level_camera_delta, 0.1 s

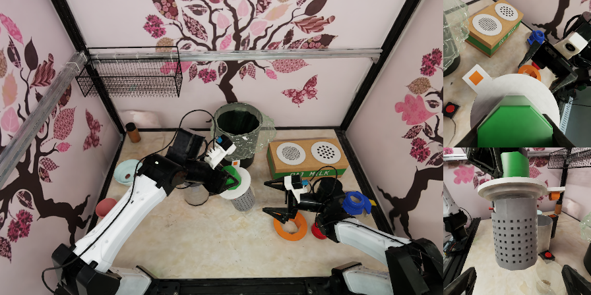R 139 681 371, -98 4 18, 18 4 98, 91. L 17 593 387, 74 62 25, 52 -31 -80, 56. Camera 905, -1 76 65, 100 1 0

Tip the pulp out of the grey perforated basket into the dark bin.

R497492500503499503501 L499503500500500501459
